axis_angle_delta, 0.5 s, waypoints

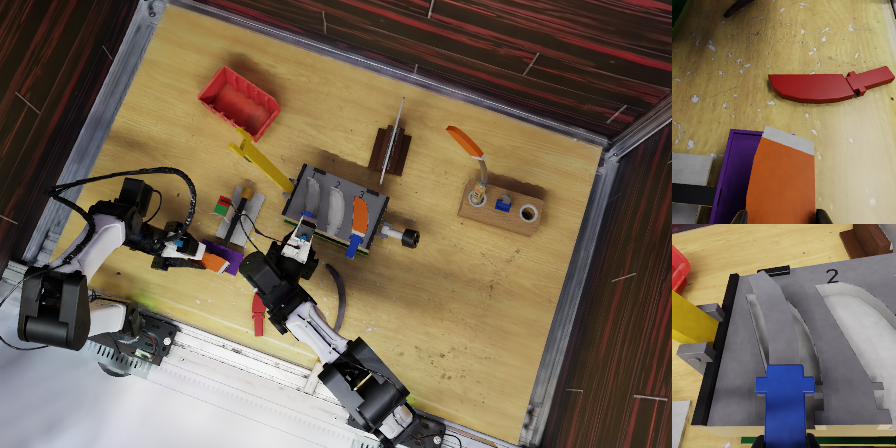R 307 19 96, 87 8 -49, -2 -98 -20, 18. L 185 197 85, 4 -81 -58, -100 -6 2, 31. Camera 69 -144 1469, 20 7 -98, 33 -94 0

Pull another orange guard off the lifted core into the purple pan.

right position: -0.2 -0.2 -1.2; rotation: 0.09 -1.00 0.00 0.6; gripper: 0.0
left position: 1.9 -0.9 -1.9; rotation: 0.23 -0.54 0.81 1.8; gripper: 0.0
